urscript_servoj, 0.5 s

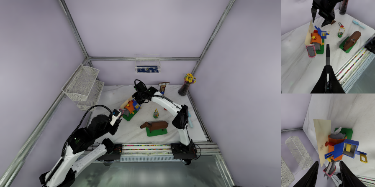R joints 48 120 121 -56 -2 88, 357 95 220, 36 44 -82, -52 -63 -57, 49. L joints -41 31 60 -69 -2 -1, 128 203 281, 61 -48 -64, -62 -78 -1, 6. Camera -125 63 892, 63 -2 -77, -1 -100 1
servoj([0.8394, 2.0866, 2.1173, -0.9803, -0.0283, 1.5272]) # right
rq_move(124) # right
servoj([-0.7100, 0.5399, 1.0529, -1.2042, -0.0403, -0.0249]) # left
rq_move(240) # left

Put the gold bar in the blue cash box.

servoj([0.8468, 2.1359, 2.0774, -0.9044, -0.0150, 1.5386]) # right
rq_move(123) # right
rq_move(255) # left
